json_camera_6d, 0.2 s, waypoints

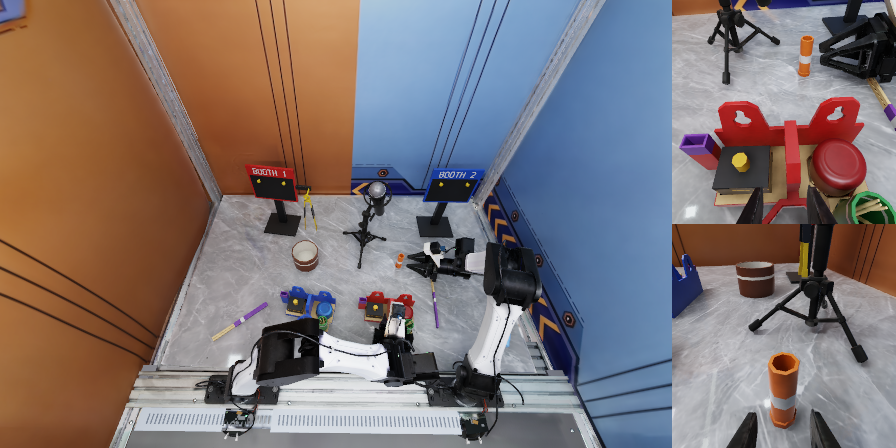R 266 134 979, -94 -9 32, 27 -75 60, 34. L 159 279 811, 12 -41 90, 99 12 -7, 28. Camera 892, -1 -63 -78
{"right": {"position": [0.266, 0.134, 0.979], "rotation": [-0.183, -0.650, -0.737, 0.275, -0.754, 0.597], "gripper": 0.034}, "left": {"position": [0.159, 0.279, 0.811], "rotation": [0.080, -0.903, -0.423, 0.990, 0.122, -0.073], "gripper": 0.028}}

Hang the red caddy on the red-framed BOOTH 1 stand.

{"right": {"position": [0.266, 0.134, 0.979], "rotation": [-0.182, -0.651, -0.737, 0.275, -0.753, 0.598], "gripper": 0.034}, "left": {"position": [0.164, 0.278, 0.816], "rotation": [0.051, -0.915, -0.400, 0.992, 0.092, -0.084], "gripper": 0.027}}
